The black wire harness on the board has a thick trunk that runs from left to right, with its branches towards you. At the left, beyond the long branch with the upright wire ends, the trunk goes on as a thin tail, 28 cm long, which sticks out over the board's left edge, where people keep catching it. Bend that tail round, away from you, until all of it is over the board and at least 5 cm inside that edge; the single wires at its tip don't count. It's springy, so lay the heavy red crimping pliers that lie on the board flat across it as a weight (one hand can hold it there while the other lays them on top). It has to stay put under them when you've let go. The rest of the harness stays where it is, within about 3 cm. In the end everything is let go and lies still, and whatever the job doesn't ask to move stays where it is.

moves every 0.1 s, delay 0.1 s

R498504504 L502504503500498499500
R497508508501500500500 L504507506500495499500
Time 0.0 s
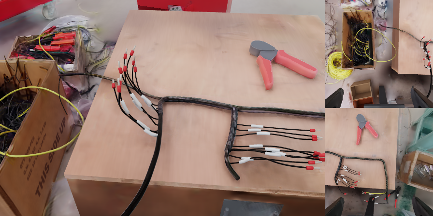C542 R589517325501587550600499499092 L434518331502589546600501494092

R493517517502502500494 L508517514500489497492
R488524523503502500494 L513524520500484496492
R491519515502503500500 L509520513499485496500
R492519514502504500495 L508522514498483496492
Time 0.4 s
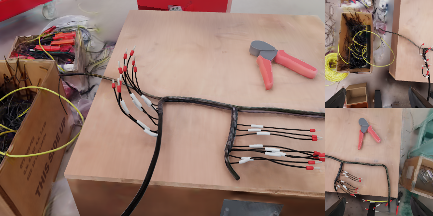C542 R586524332500585552600500501086 L438524337501588547600497503085

R492520520504505500495 L509525519500481496492
R490521519504504500500 L510526519499481496500
R490524520503505500494 L510529518498479495492
R490525523503505499494 L510528521499477495492
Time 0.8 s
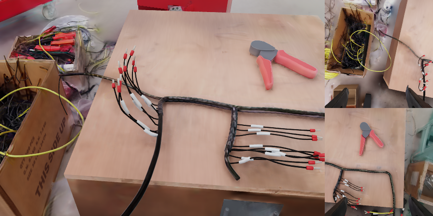C542 R582531339500582557600500500079 L442531344497588547598493518074

R491525521502505499500 L509526518499479496500
R492529521501505500495 L509528519499478496492
R492529523502505500495 L510528521500478496492
R492527521502505500500 L509527519500480496495
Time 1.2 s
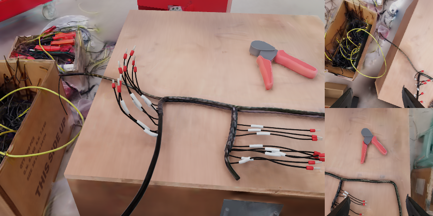C542 R578539348501579561600500498072 L446539352493588547593488536063

R491528521501505499494 L509529518499479496491
R490529524502505499494 L510529520500478496492
R491527522502504499500 L510526519500480497500
R491530521501504499495 L510528519500479497492
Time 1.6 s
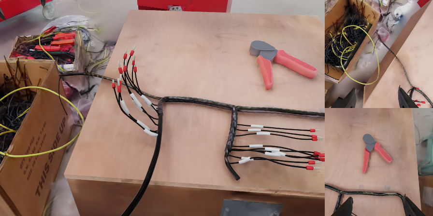C542 R574548357502577564600500497067 L450548359489589544584485552055

R491529523503505499495 L511527521501478496492
R491527521502504499500 L510522521502480497500
R491530520501505499494 L511520523503479496492
R491529523502505499494 L513516528505478496492
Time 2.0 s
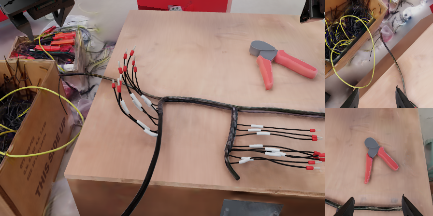C542 R570556365503574567600500495060 L453559365484591539572484567044

R491527521502504499500 L512514527505480496500
R492530520502504499495 L513518527504479497492
R491530523503504499495 L513519528504478496492
R491528520502504499500 L513517526505480497500
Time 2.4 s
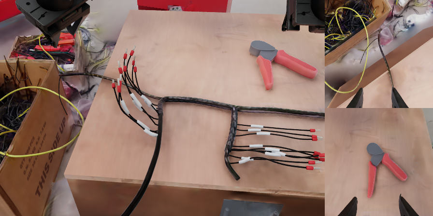C542 R566564374504571571600500494053 L457567373480591536557481580034

R492533517501504499495 L514522521504482497493
R493531518502504500495 L516523520505483497493
R495529514502504500500 L516521518505485498500
R497529508500504499500 L515520511504489499500
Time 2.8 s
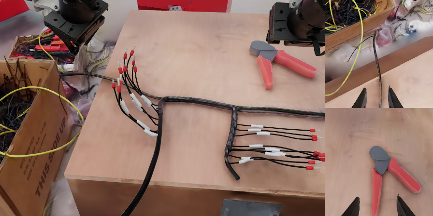C542 R563575380505569572600501492048 L462576378478592533543479588027

R498524504500503499500 L513517507504492500500
R499522501 L512514505503494500500
R500520499 L509514502502495501500
R500518499 L507514502501496501500
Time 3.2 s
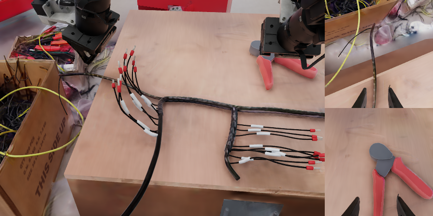C542 R562581382506569572600501491048 L465581379477591534538476589027

R500514499 L506511501501497502500
R500513499 L505511500
R500512499 L505510500
R500512498 L505511499
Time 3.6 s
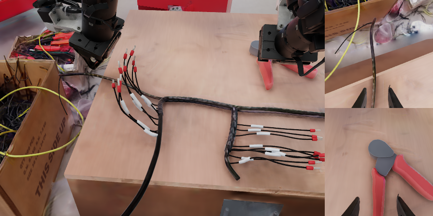C542 R562583382506569572600501491048 L467584380477591534536475590027

R500513497 L504512498
R500512498 L503514496
R500510498 L501513496
R500508498 L500510496
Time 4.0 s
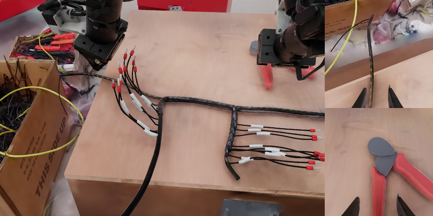C542 R562586382506569572600501491048 L468585380477591535536474590027

R500506498 L499508497
R500505498 L499507497
R500505498 L500507497
R500505498 L500507497
R500505499 L500506498
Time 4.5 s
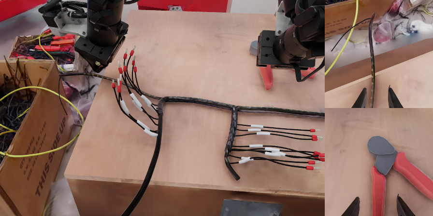C542 R562586382507569572600500491048 L469586379476591535536475590027

R500503499 L499504498
L499502500
hold
hold
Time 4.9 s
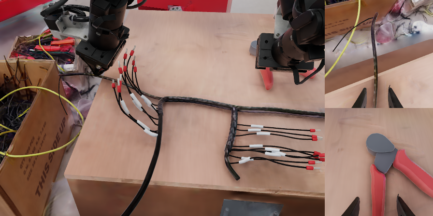C542 R562587382508569572599500489048 L468587379475590534536476590027

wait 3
R500502502 L501501501
R500505504 L500503501
R500507504 L500504501
R500507505 L500505500
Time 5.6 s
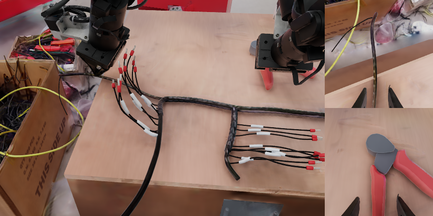C542 R562589382508569572599500489048 L468588380475590535536475590027

R500505506 L499506499
R500502508 L499506499
R500502509 L499506498
R500501510 L499506499
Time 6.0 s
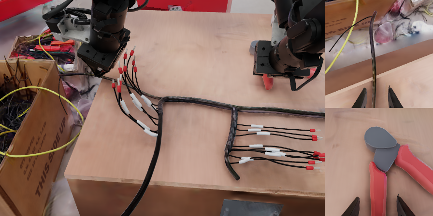C542 R562592382508570571599499489048 L469589380475590535536475590027

R501499511 L499506499
R501497513 L499506499
R501497514503500500500 L498507499
R501495515504500501500 L498506498
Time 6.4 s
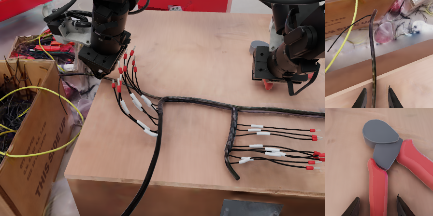C542 R562595382508571570599499489048 L469590380475590535536475590027

R501494513503500500500 L498508497
R501494511 L498509497
R502494510 L498507497
R502494509 L498508496
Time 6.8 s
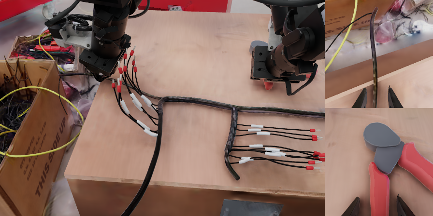C542 R562595383508570571599500489048 L469593380475590535536475590027

R502494509 L498508497
R502494509 L498507497
R502494507 L498508496
R501495505 L497510495
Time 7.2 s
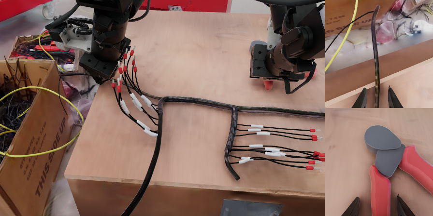C542 R562594385508569572599500489048 L469593380475590536536474590027

R500500500 L500500500500500500500
R500500500 L500500500500500500500
hold
hold
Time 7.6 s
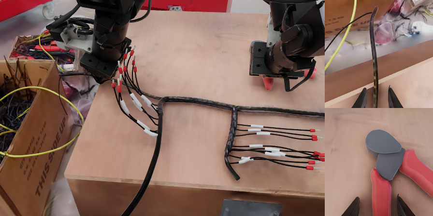C542 R562594386508569572599500490048 L469593380474589537536474590027

R500501499500500500460 L496500502
R500501499500500500460 L491500503
R500501499500500500474 L488500505500500500495
R498501499500499501474 L486501505499500500495
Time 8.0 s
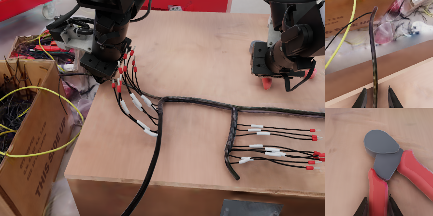C542 R562594386509569572599499489027 L469593381474589538536473589025

R498501499500499501474 L487502503499500500475
R498501499 L490502502499501500477
R498500499 L494503501499501500495
R499498499 L494503500
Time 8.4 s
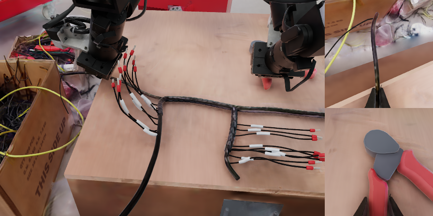C542 R562594386509569572599499489027 L467593382474589538536473589004

R499493499 L494502500
R499487499 L494502500
R499481499 L494501500
R499476500 L494500500
R499474500 L494499500
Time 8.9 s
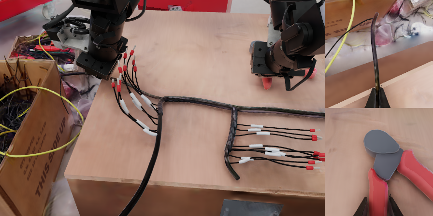C542 R562594385509570571599498489027 L467594382475589537536473589004

R499471502 L495498501
R499469504503500501490 L496498500
R499466505504500501490 L496497500
R499465507505500501490 L496496500
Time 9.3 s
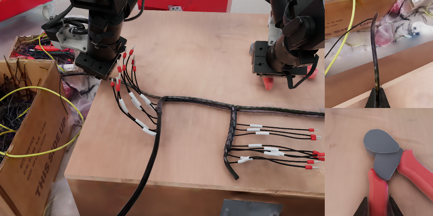C542 R562593383508573568599498490027 L466594382475589537536473589004

R499463508506500501490 L496496501
R499461509507501501490 L497497501
R499461509507501501490 L497497501
R499462510508501501490 L497496501
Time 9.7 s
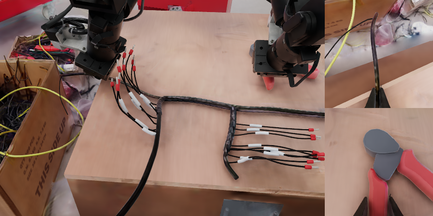C542 R562593383508574567600498490027 L466594382475589537537473589004

R500462511509501501490 L497496500
R500462511509501501490 L497496501
R500462511509501501490 L498496501
R500462511509501501490 L499496502
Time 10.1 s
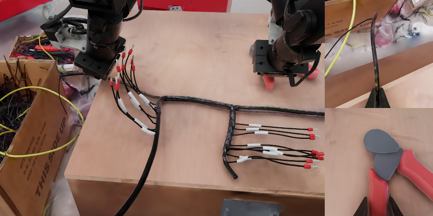C542 R562593382508575566600498491027 L466594382475589537536474589004

R501463512509501501490 L500496502
R501466512508501501490 L500496502
R501475510506501500490 L500496502
R501487507504501500490 L500496502
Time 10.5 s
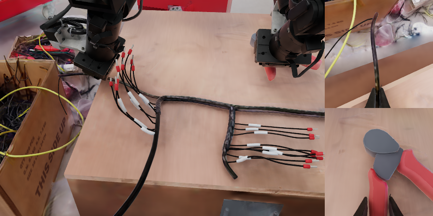C542 R561584385507570571600500491027 L465594382475590537536474589004

R501497502 L500496502
R502502500 L500496502
R502502500 L500496502
R502502500 L500496502
R502502500 L500497502
R502502500 L500497502
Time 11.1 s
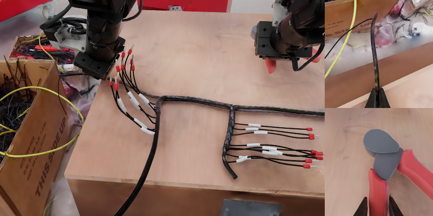C542 R561583385507569572600500490027 L465594382474589537536474589004

R501502500 L501497501
R501503499 L501497501
R501503499 L501498501
R500503499 L501498501
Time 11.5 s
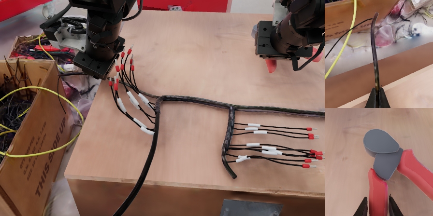C542 R561583386508569572599500490027 L465594382474589537536474589004

R500503499
R500503499
R500503499
R500503499
R500503499
R497503500499498500490 L502498501501503500497
R493503500499495500490 L502498503501505501497
R485503502500489501490 L505498506502512504497
R476503504500483501490 L507498508504517506497
R469504505500478502490 L509500508503522507497
R465506505499475502490 L510503504501525508497
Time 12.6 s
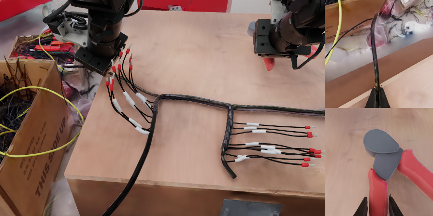C542 R559582386501568573600500498027 L467592386476586545548470582004

R462507506499473502490 L512504503500527507497
R459507508500472502490 L514505502499529505497
R458507508500471502490 L517506502497531503497
R456507507500471503490 L517507501496531501497
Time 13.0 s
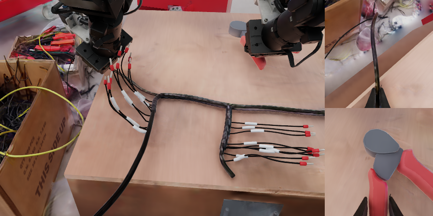C542 R551582389485568572598501519027 L470591390483583553569471567004

R454506506500470503490 L518508500496532500497
R453506504500469503490 L519508500496532499497
R452507502500469504490 L521508499496532499497
R452507501500469504490 L523508499497533499497
